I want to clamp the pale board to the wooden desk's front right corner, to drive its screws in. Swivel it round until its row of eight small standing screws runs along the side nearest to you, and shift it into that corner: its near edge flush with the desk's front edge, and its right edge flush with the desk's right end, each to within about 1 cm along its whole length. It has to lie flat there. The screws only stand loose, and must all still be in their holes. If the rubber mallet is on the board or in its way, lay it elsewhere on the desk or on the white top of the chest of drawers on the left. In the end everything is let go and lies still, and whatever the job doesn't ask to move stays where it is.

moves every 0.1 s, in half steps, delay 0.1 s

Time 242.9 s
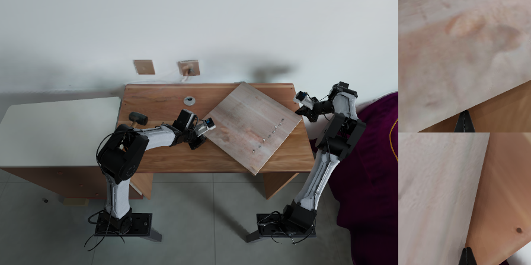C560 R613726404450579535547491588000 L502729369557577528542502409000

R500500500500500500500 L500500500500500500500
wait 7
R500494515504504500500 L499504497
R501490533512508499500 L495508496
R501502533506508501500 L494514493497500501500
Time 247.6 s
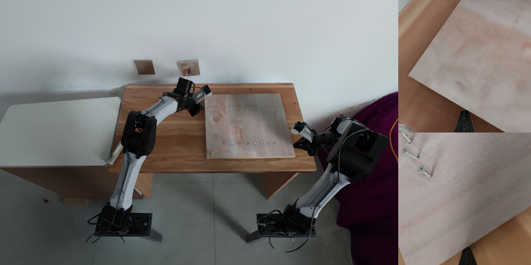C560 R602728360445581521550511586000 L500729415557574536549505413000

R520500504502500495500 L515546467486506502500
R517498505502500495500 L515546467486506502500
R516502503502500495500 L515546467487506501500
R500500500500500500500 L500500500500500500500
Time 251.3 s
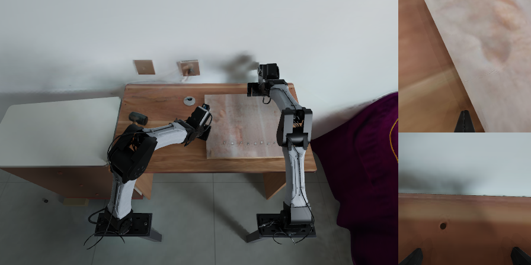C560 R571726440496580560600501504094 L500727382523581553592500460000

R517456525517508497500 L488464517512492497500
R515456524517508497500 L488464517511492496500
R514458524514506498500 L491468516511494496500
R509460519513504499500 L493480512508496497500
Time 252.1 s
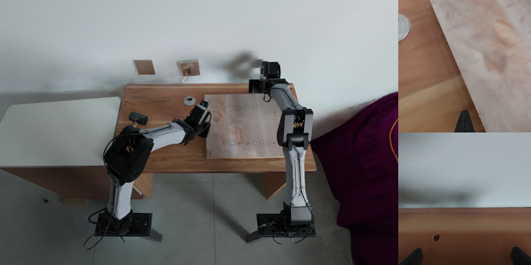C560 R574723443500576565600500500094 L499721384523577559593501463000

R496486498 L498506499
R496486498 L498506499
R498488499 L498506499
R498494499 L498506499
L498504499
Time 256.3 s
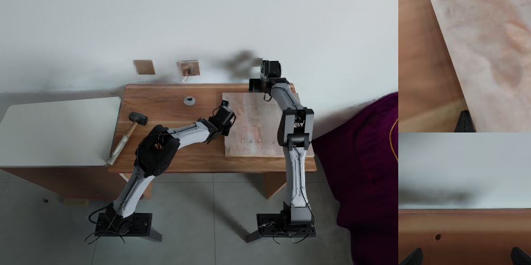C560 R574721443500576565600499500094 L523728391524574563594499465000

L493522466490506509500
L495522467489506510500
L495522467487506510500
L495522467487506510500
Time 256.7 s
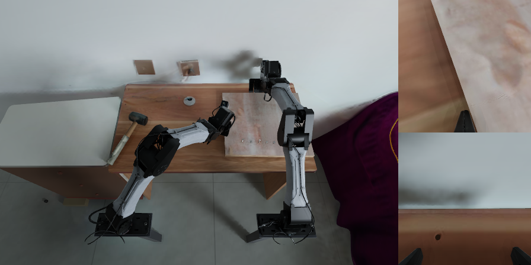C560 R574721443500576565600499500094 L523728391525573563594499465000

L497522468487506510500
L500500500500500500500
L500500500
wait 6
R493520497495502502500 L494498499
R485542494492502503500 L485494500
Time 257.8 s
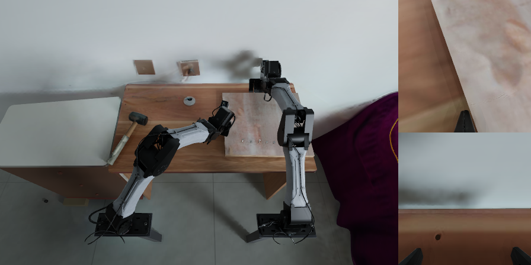C560 R574721443500576565600499500094 L523728390525573563594499465000

R487552494488504501500 L482484501
R490568493484504502500 L483472499
R491572491484502502500 L481450498497506503500
R492574488485502500500 L477428497496508505500
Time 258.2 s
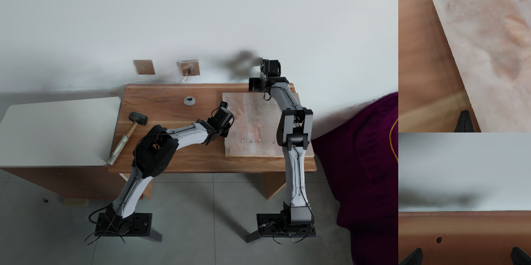C560 R573721444500576565600500500094 L522728389526574562593498464000

R494578473480502500500 L466394487493514506540
R496580465478502501500 L458366481493518506540
R495604437462502501500 L447360466493522506540
R494630410447502501500 L439370451492524508540
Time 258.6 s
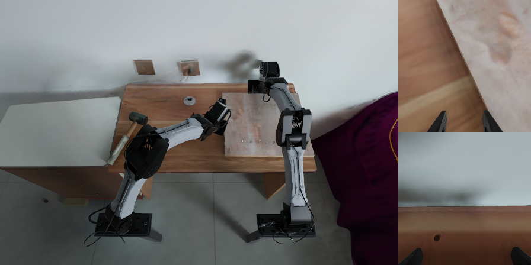C560 R573725443500579562600500500094 L517718385526579555590499457043

R493634388436502500500 L431396434489524510540
R494634370428500499500 L423422422485526513528
R493636342416498498500 L418436418483526514512
R493642313405498497500 L416436417484526512505
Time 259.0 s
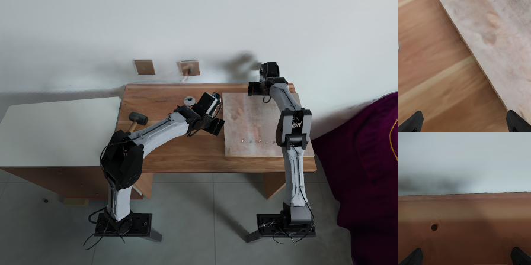C560 R573726440500582557600501498094 L508702376529582549586500449090

R493636309402498498500 L419428421486526511500
R491626302402498498500 L420426419486526511500
R492618295400496498500 L432436431489524510500
R490610295402496498500 L442452439489520510500
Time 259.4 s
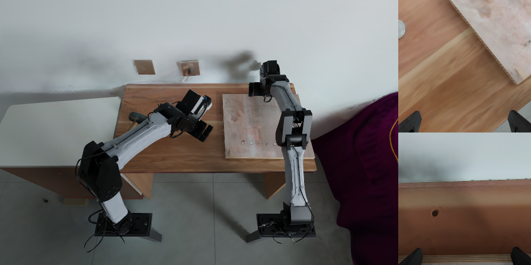C560 R573725435501587550600501498094 L495691362529588537578500438094

R492608295402496498500 L462474461490514507500
R491608297404496499500 L478488481494508504500
R490606319413496499500 L489492495
R491604337422496498500 L494488504
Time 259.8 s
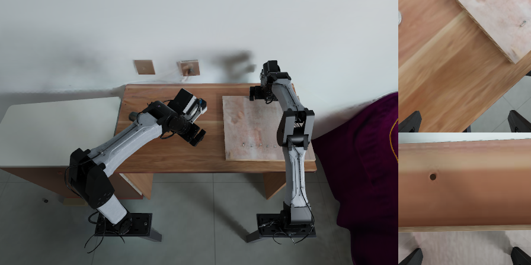C560 R573725424500594535600501498094 L489688356528591530574500433094

R493604353428496499500 L495486507
R493602362431496498500 L495486507
R494602370435496498500 L497486507
R494602375437496499500 L499486506
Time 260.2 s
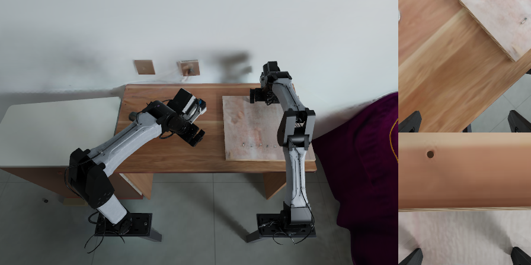C560 R573725420500596529600501498094 L488688355528591530574500432094

R493580431468496499500 L502486505
R492560483496498500500 L503488503
R491544509506498501500 L503490503
R492526534515498500500 L503490503
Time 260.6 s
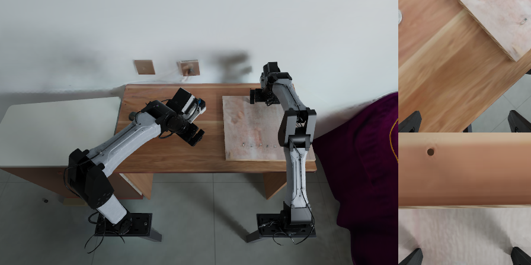C560 R573725419500595531600501498094 L488687356528591530573500432094

R492502534517498501500 L503492503
R492480527515498500500 L503494503
R493458510513498499500
R495434502515498500500
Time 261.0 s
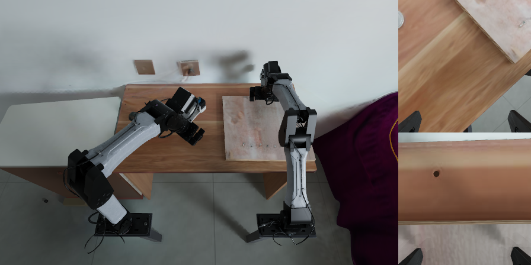C560 R573723424500592539600501499094 L489686356529591531573500432094

R494404489513498499500
R493384477511498500500
R492390464506498501500
R493404451
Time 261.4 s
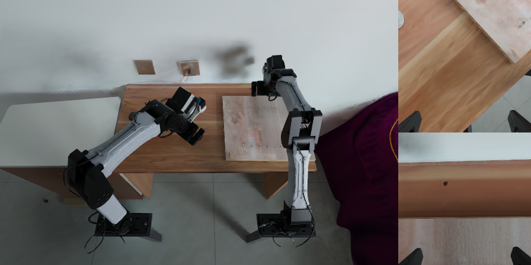C560 R573713424499590544600501499094 L489686356529591531573500432094

R492442459
R492476468494498499500
R493502477492498499500
R493512482491498500500
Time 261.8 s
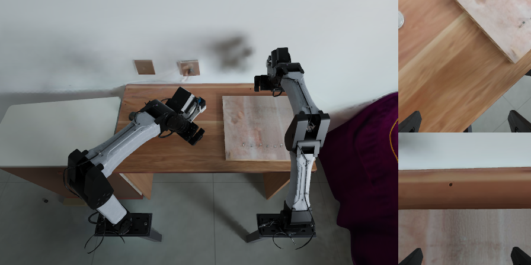C560 R573699420499588547600501499094 L489686356529590531573500432094

R493510486494498499500
R494508489
R493508490
R495506491
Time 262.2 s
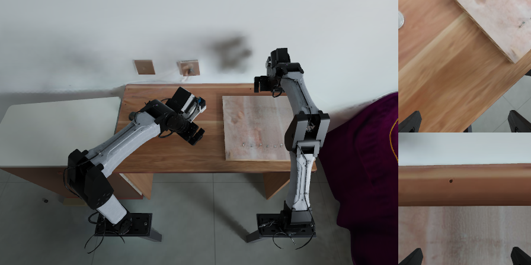C560 R572700419499589546600501500094 L489686356529590531573500432094

R499506493
hold
R502496501
R502492501
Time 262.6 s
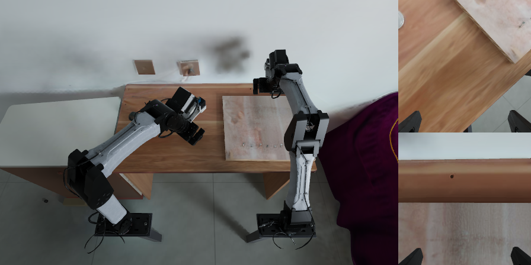C560 R571701418499590544600501500094 L489686356529590531573500432094

R501492503
R501492503
R501494503
R502496501
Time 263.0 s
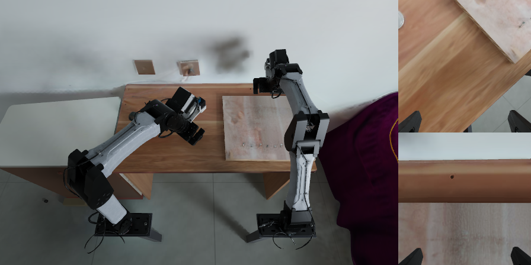C560 R571701418499590544600501500094 L489686356529590531573500432094

hold
R501496503
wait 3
R502510516504500500500
R501524531509502500500
R501542557515502500500
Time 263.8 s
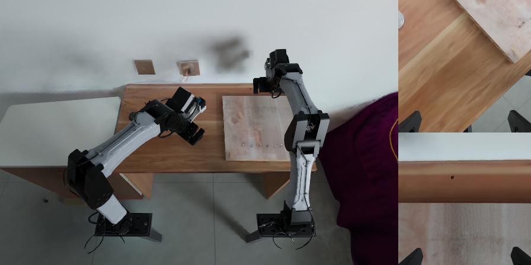C560 R571700419499589545600501500094 L489686356529590531573500432094

R502566575517502501500
R503594582515502500500
R502620584513502499500
R502626575511502500500
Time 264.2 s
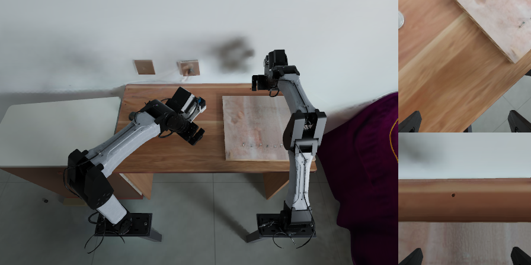C560 R571704427499585553600501500094 L489686356529590531573500432094

R502618569512502499500
R502602551503502499500
R504592537495502498500
R504578521488502497500
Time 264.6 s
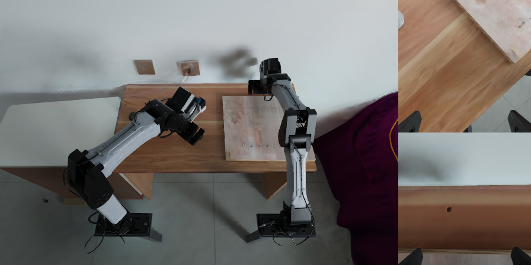C560 R571718435499583556600502500094 L489686356529590531573500432094

R505572504484502497500
R506572492481502498500
R506578485481502498500
R504592471477502498500
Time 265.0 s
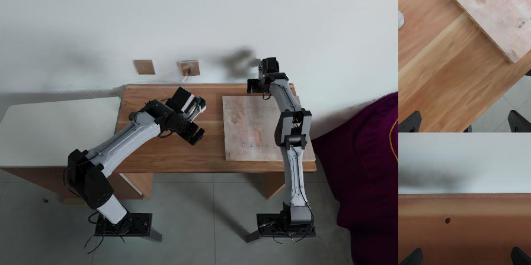C560 R570721438499584555600501500094 L489686356529590531573500432094

R506600461473502497500
R505618445464502497500
R505636430455502498500
R506648417449502497500
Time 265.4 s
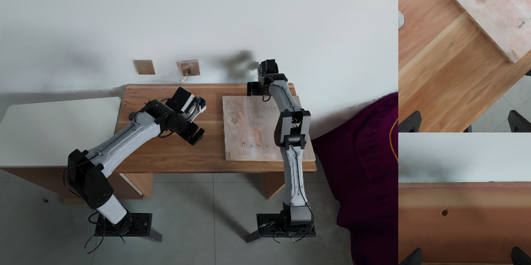C560 R571725435499587549600501500094 L489686356529590531573500432094

R506652407447500496500
R509662381434500495500
R507678355423500497500
R508676339417498496500
R507676326410498495500
R506670313404498495500
R506664297399498497500
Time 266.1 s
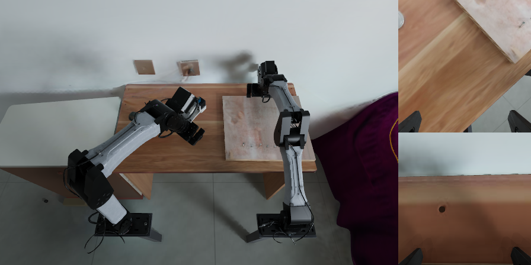C560 R571727435499588548600502499094 L489686356529590531573500432094

R508654294397498496500
R507644295399498495500
R506636297401498496500
R507626302403498497500
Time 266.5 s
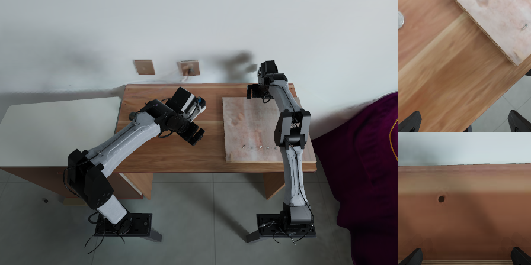C560 R571727431499590543600502499094 L489686356529590531573500432094

R508624309406498496500
R507620315408498496500
R507622321412498496500
R507622326415498495500
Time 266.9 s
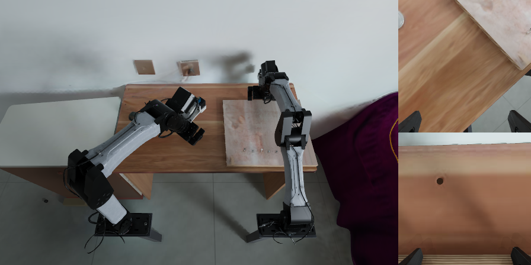C560 R571726427499593537600501499094 L489686356529590531573500432094

R508622333418498497500
R508622339419498495500
R507596381440498497500
R506570422460500497500
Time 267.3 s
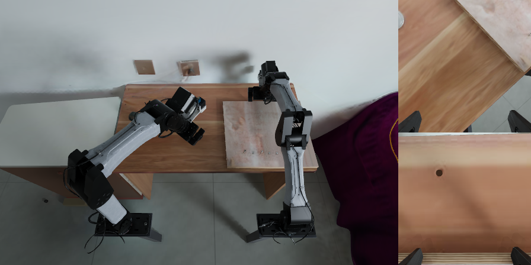C560 R571726425499594535600501500094 L489686356529590531573500432094

R504552451475500498500
R504532482490500498500
R504534482490500498500
R503534479487500499500
R502536477486498498500
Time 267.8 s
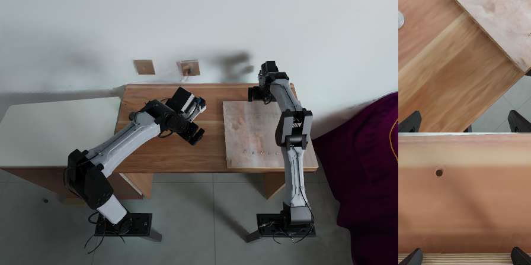C560 R571726425499594535600501500094 L489686356529590531573500432094

R502534475486500498500
R502534475486500498500
R504534476486500498500
R503534477487500499500
R503532479487500499500
R503532479487500499500
R503530479487500499500
R503530479490500498500
R502530481490498498500
R503528479489500500500
R502524475487500499500
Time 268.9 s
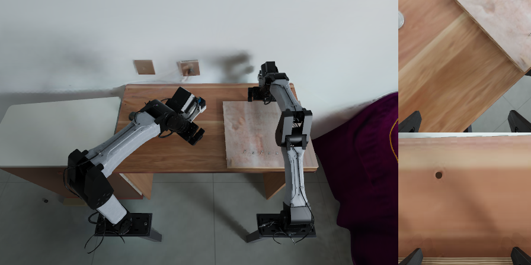C560 R571727426499593536600501500094 L489686356529590531573500432094

R502524477487500499500
R501556437468498499500
R503586399449498497500
R504604368434498497500
R504620338418498497500
R506618332418498497500
R505618325420498498500
R505614330425500497500
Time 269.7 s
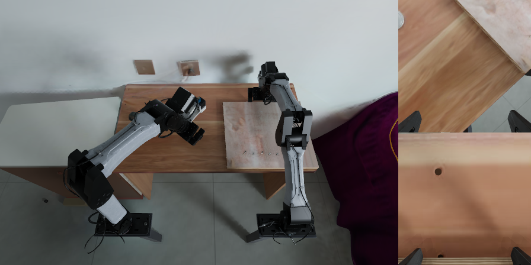C560 R571727424499594534600501500094 L489686356529590531573500432094

R505612331426500498500
R505610345429500497500
R505608356434500497500
R503600364435500498500
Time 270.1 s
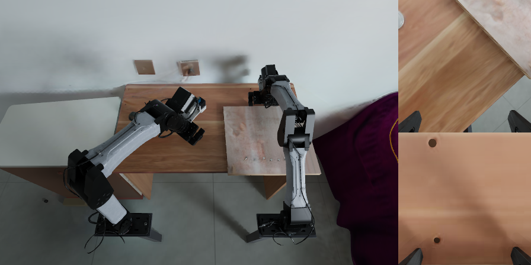C560 R571729418499596529600501500094 L489686356529590531573500432094

R502596372439500499500
R501556433467500501500
R498514490495502502500
R497490516508502501500
R495468541521502503500
R498450545525502502500
R498430549531502503500
R499406548533502504500
R499384548538502504500
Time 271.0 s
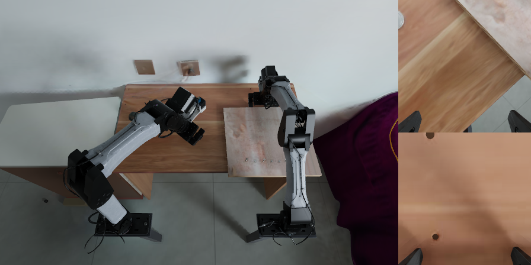C560 R571729417500596528600501500094 L489686356529590531573500432094

R497348531536502503500
R496318520536500503500
R495298511538500504500
R496296505540502504500
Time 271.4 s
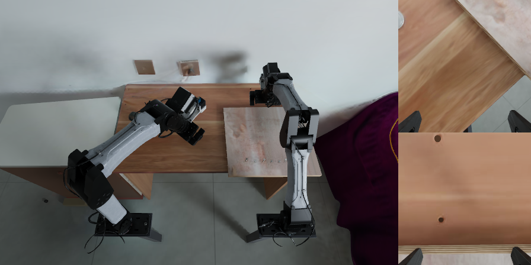C560 R572720415499596529600501500094 L489686356529590531573500432094

R497336516538502504500
R497378527533502504500
R496418533529502504500
R496434538527502503500
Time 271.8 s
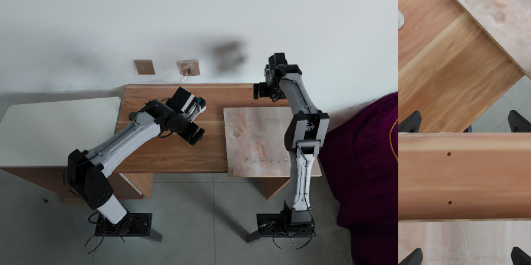C560 R572705411499594533600501500094 L489686356529590531573500432094

R496432544531502503500
R494432548531502503500
R495432546531502503500
R497436542529502504500
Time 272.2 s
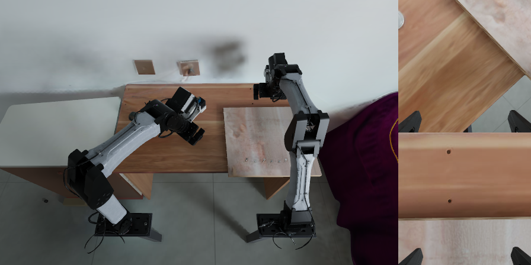C560 R572704411499594533600501500094 L489686356529590531573500432094

R496446533525502502500
R498464525516500503500
R497486516508500501500
R497504507
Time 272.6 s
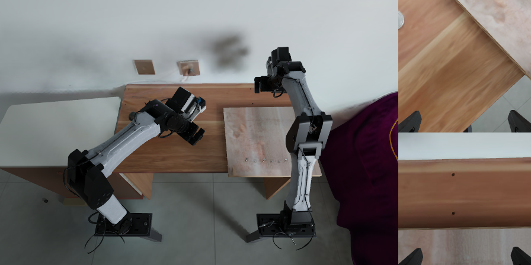C560 R572696416499589545600502500094 L489686356529590531573500432094

R498516499
R499518497
R499518497
R499518497
R499518497
R499518497
R499518497
R499516497
R499514497
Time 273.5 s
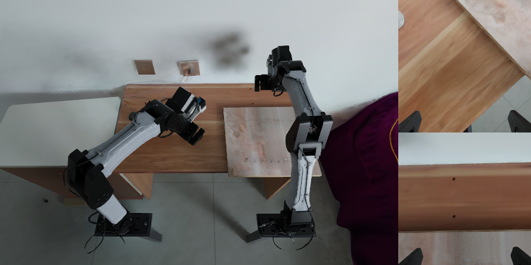C560 R571695417499589546600502499094 L489686356529590531573500432094

R499510497
R500504496
hold
hold
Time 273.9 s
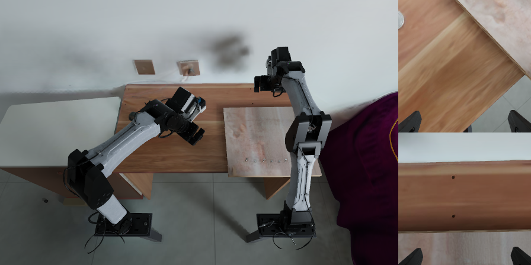C560 R571697417499589545600502499094 L489686356529590531573500432094

R509504474499498502460 L513506490502500501460
R520508450500496504460 L527510479503498499460
R538504410503494508460 L550516461503498497460
R552470396517492512460 L569526443503496497460
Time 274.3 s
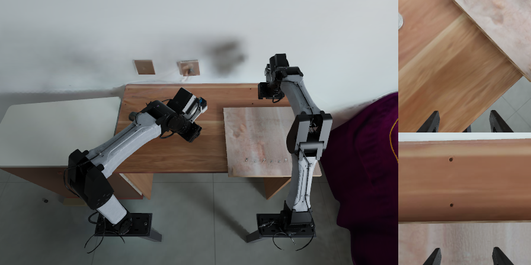C560 R572705409498593536600502500051 L491686355530590532573500432050

R566446391527492514460 L576528437504494495460
R565444398530490516473 L576526442507490494474
R558462399528486515491 L574526447507486494492
R551480394522482514500 L573528449509486495500
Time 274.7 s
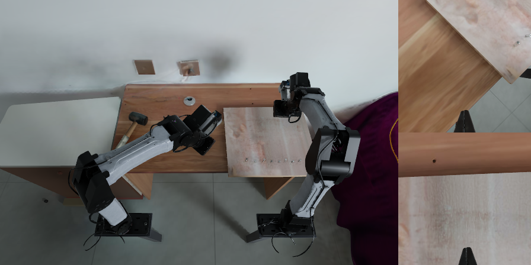C560 R583705386491592537600509500000 L504690343532589532572499430000

R548490386518480514500 L574534447509486495500
R549490384518480514500 L572536446508486497500
R549490379519478513500 L573534449506484496500
R546492376519478513500 L572532451507484494500
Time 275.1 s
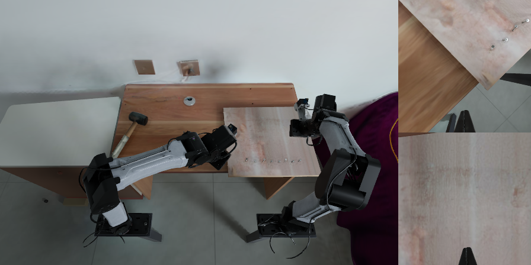C560 R594707365483590540598517503000 L517694332533588535573500432000

R540498369516476514500 L575530454510484493500
R536502365511474514500 L577528455511486490500
R531506361511472516500 L571542464511486490500
R527506359511472516500 L561558470511486490500
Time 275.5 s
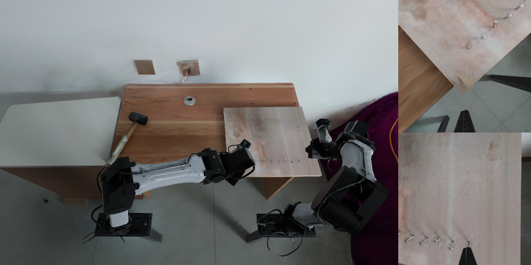C560 R606708343477587543597523505000 L529702322532587537575501434000

R517532368511472516500 L544576484511486490500
R507556381511470516500 L530588491510488491500
R487570426509472515500 L513580499509490495500
R479564464509476509500 L507564505506492496500
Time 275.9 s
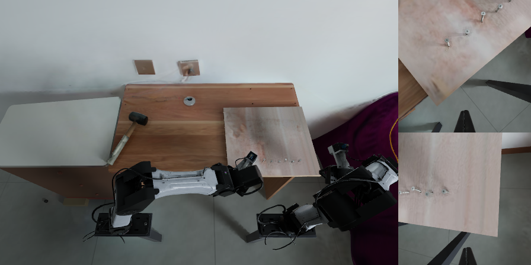C560 R615715322470585542595529509000 L536714318533585541577500436000

R478530495513480501500 L506532507507494494500
R489508504512488497500 L502512505507496494500
R495496507512494499500 L498506504505498498500
R491494505508498501500 L495508502
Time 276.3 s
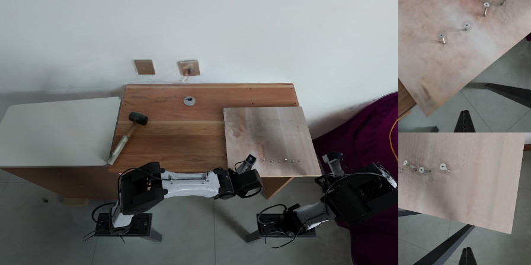C560 R613722319465585541594530518000 L537719319535583543578499438000

R488492503507498505500 L491510500
R486492502507500505500 L491510500
R488492501504500506500 L492510499
R488494501502500505500 L494506499
